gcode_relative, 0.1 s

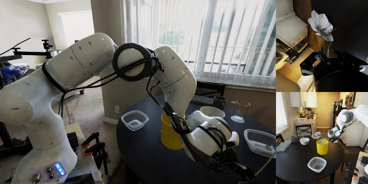R 634 -471 53, 30 -70 -65, 45 70 -55, 40. Camera 59 -512 608, 51 76 -40, 83 -56 0

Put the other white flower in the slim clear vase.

G91 G1 X0.3 Y-0.2 Z-0.5 A0.0 B-0.3 C0.1 S0.0
